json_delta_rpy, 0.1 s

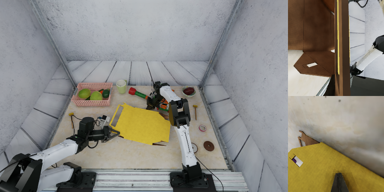R 455 -82 46, -13 57 -81, -7 -82 -56, 0. L 217 94 134, 27 -89 -37, -7 -40 91, 2. Camera -145 -56 875, 66 0 -75, 0 -100 1

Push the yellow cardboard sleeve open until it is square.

{"right": {"rotation": {"roll": 0.0, "pitch": -0.1, "yaw": 0.0}}, "left": {"position": {"x": 0.1, "y": 0.0, "z": -0.5}, "grip": 0.00}}
